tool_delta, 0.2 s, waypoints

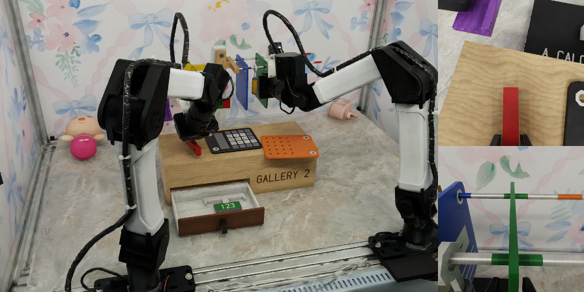R 138 453 1213, -23 14 96, 97 -1 24, 18. L -78 540 1021, -26 77 58, 91 0 42, 12. Camera 701, 0 49 87, 100 0 0

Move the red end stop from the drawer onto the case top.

L500503506499501500488
